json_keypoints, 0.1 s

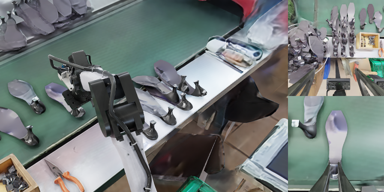R 559 -387 55, 56 0 -83, -1 -100 0, 14. L 273 272 339, 49 -1 -87, 1 -100 2, 92. Camera -192 16 878, 51 -51 -69, -69 -72 1
{"right": {"points": [491.4, -387.1, 154.0, 558.7, -370.0, 54.6, 558.4, -404.4, 54.5]}, "left": {"points": [214.7, 272.7, 443.8, 273.8, 215.7, 340.0, 272.8, 327.4, 338.2]}}

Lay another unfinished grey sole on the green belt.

{"right": {"points": [491.5, -388.0, 155.8, 559.4, -379.2, 56.7, 559.1, -399.2, 56.8]}, "left": {"points": [214.7, 272.7, 444.0, 273.9, 215.6, 340.3, 272.9, 327.4, 338.4]}}
